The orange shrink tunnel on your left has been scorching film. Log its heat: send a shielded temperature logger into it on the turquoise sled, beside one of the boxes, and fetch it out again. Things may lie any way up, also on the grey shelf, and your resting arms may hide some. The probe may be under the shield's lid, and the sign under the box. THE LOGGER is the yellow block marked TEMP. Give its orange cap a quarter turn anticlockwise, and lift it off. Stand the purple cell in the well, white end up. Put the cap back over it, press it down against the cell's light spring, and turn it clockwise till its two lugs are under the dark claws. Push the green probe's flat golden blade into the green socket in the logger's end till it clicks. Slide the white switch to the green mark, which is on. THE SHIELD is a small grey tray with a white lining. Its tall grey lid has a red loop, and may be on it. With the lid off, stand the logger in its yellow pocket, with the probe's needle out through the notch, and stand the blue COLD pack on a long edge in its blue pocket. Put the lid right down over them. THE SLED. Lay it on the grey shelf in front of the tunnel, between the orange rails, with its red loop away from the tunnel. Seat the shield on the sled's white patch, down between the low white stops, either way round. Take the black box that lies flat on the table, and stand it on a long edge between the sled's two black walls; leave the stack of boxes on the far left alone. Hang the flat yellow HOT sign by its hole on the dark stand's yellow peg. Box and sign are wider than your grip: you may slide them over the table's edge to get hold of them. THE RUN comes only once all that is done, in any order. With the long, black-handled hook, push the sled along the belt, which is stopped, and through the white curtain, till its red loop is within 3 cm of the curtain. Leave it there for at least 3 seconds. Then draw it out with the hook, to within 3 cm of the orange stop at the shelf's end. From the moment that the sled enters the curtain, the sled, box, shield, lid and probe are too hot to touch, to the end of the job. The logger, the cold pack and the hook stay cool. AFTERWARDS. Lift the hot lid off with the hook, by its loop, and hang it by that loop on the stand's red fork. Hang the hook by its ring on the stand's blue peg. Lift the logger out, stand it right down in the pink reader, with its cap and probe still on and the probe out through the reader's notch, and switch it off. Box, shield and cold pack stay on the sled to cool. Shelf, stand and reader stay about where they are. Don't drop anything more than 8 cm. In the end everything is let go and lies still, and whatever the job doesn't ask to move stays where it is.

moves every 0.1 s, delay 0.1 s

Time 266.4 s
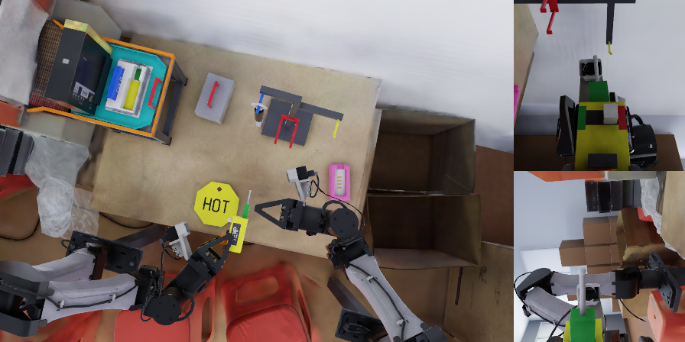C585 R502697241402505521504600495044 L489693227569500572501400500030

R510491494
R507491494
R505492493
R505492493
R505492493
R505491493
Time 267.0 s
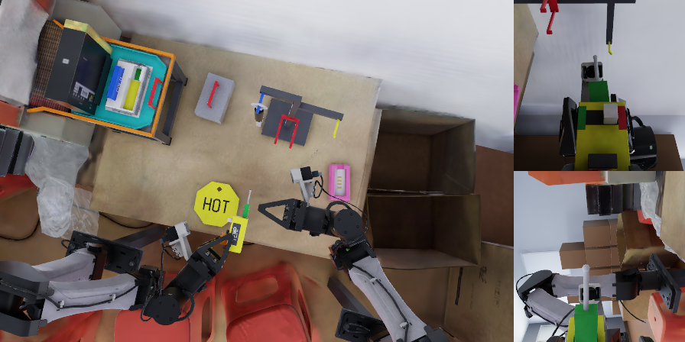C585 R504696241403505522504600495044 L489693227569500572501400500030

R504492494
R502494497
R501499498
hold
hold
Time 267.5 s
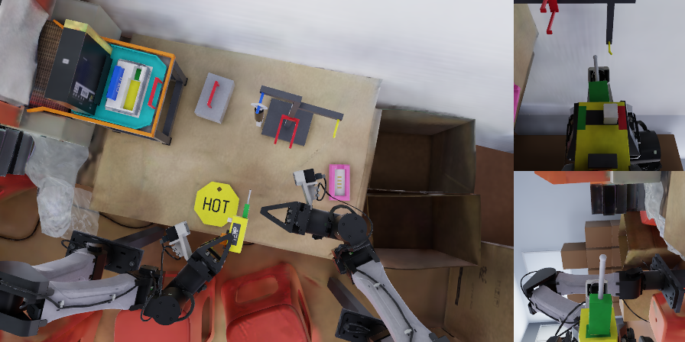C585 R505694240403504523503600496044 L489693227569500572501400500030

hold
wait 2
R489498515516504494500 L485504520512499521490
R479495531531507488500 L471507540523499541490
R470491544541509484500 L457499557527497550490
R465492550544509483500 L451498561526498553490
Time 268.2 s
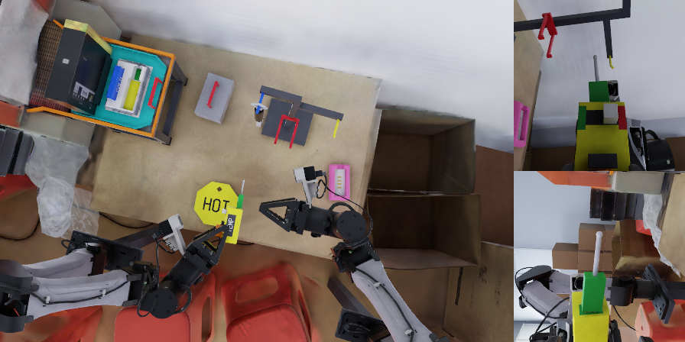C585 R504691244403504526508599513044 L484689235565503576515402491030

R464504549542510480500 L453502556523500555490
R464510550542510478500 L458503553519502556490
R463512550542510477500 L461496552516504554490
R463512550543509476500 L463488552513505550490
R463513549542508475500 L461489553511506548490
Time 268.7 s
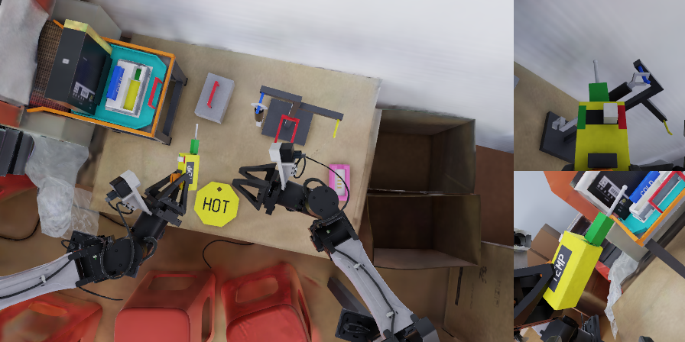C585 R491686261407506536529573562044 L462680263550514586564428475030

R464515549541508474500 L462491554508507546490
R464515546538507474500 L461496556507508544490
R466516543536507474500 L464499559506508541490
R466512538531506478500 L467513559503508538490
R467508533527505482500 L469521557502508535490
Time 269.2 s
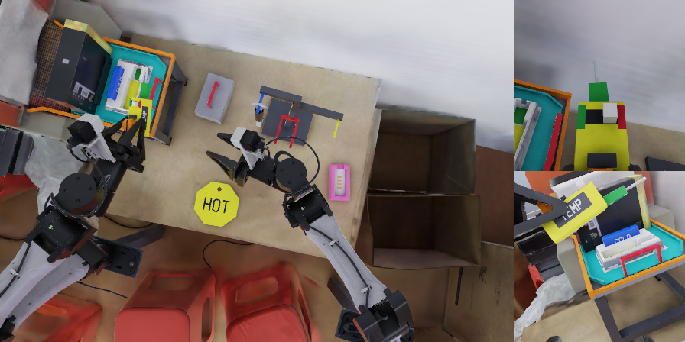C585 R478683278411508545546523586044 L440673291532527591592470476030

R476511522517504487500 L472527550500507527490
R484516513508503491500 L474527545500506521490
R490521506502503494500 L488519528502506513490
R491519506500503496500 L500509516505507506490
R491519505499503498500 L509501508508507501490
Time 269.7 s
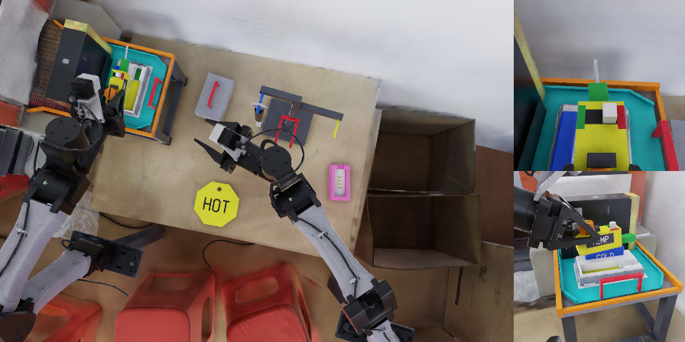C585 R473681284413508548548500587044 L425687308521543588597499478030

R491518505498502498500 L509504506508505499490
R492516504498502499500 L507517503504504499490
R495509502 L505525501501504500490
R498500501 L505519502501503500490
R500495500 L507511502502504500490
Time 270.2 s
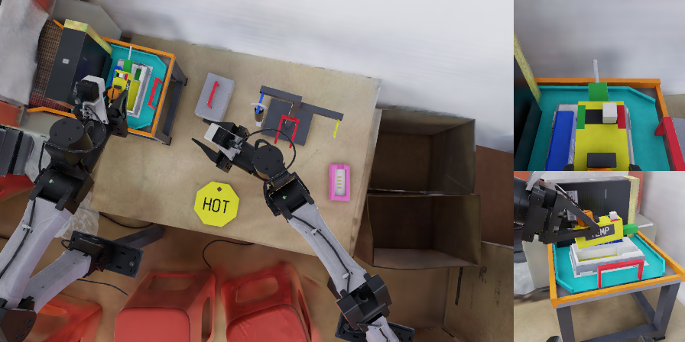C585 R471687285414512550550500586044 L426691309522542588597501475030

R500494500 L507504503503503499490
R500495500 L506502503503503499490
R500495500 L505503502503503499490
R500496499 L504503502503503499490
R500497499 L505503502502503499490
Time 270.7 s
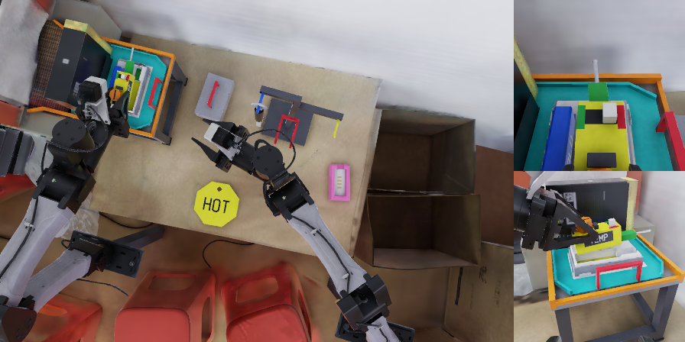C585 R471686285414511550551500586044 L426693309523541588597501474030

R500497500 L504501502
R500497499 L503499502
R500497500 L501498501
R500497500
R500497499
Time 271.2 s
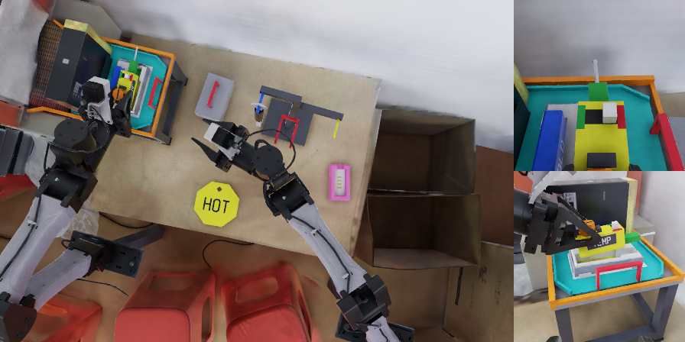C585 R471686285414511551551500586044 L427693309526540588596500472030

R500497499
R500497500
R500497499
R500497499
R500498499
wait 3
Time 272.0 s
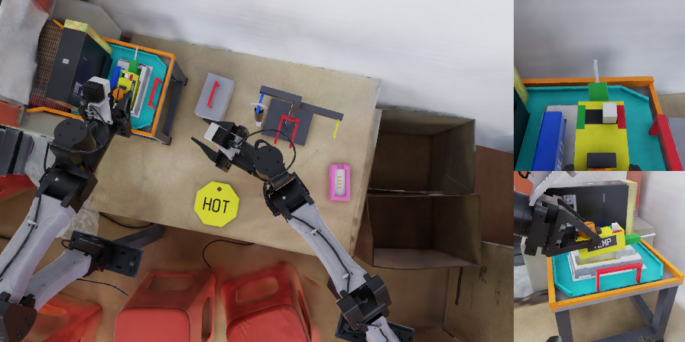C585 R471686285414511551551500586044 L427693309526539588596500471030

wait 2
L499503499
L499504499
L499504499
hold
L500502500
L500504500499499500490
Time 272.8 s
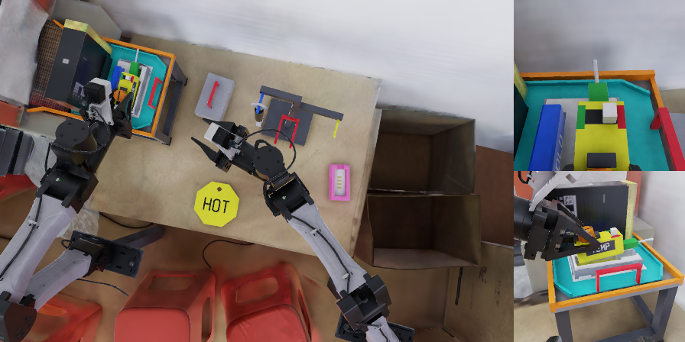C585 R471686285414510551551500586044 L427695309526541588596500471030

L500506500
L500504501
L499503499
L499500498
L499497498
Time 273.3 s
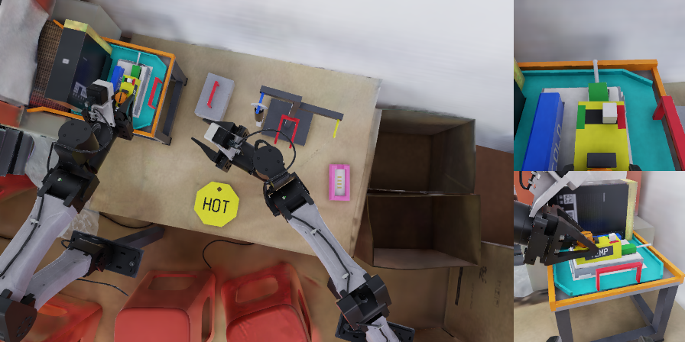C585 R471686285414511551551500586044 L427697308526543587596501471030

L499497497
L499497497
L499497497
R500498500 L499496497
L499496497
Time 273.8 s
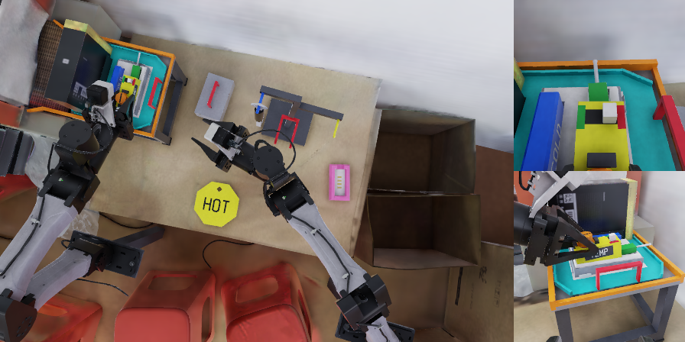C585 R471686285414511551551500586044 L427698308526542587596501471030

L499496497
L499496497
L499497497
L499497498
L498497498
L499497499
L499498499
